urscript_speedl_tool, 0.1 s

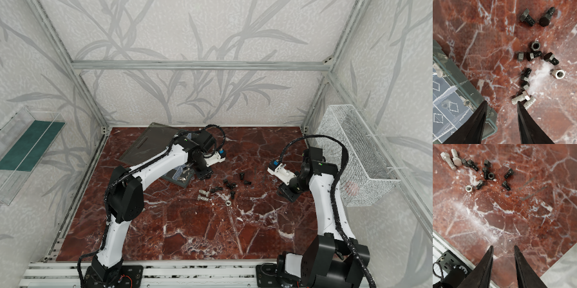R 247 734 377, -27 93 27, 72 1 70, 31. L -46 794 494, 23 96 18, 47 5 -88, 44. Camera 888, 0 77 64, 100 0 0

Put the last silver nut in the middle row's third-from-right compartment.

speedl(in_tool([0.000, 0.000, 0.000, 0.00, 0.00, 0.00]), a=5) # right
rq_move(170) # right
speedl(in_tool([0.014, 0.133, -0.003, -0.14, -0.05, 0.25]), a=5) # left
rq_move(130) # left
